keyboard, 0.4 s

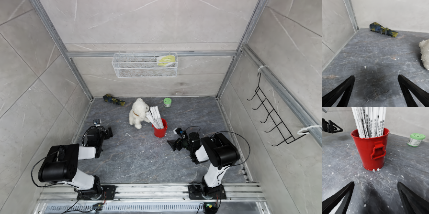R 79 843 439, -69 36 63, 68 4 73, 94. L -409 821 495, -17 45 87, 98 0 19, 94. Camera 891, 0 76 65, 100 1 0

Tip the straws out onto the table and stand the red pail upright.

R> a3 f4 s1 q1
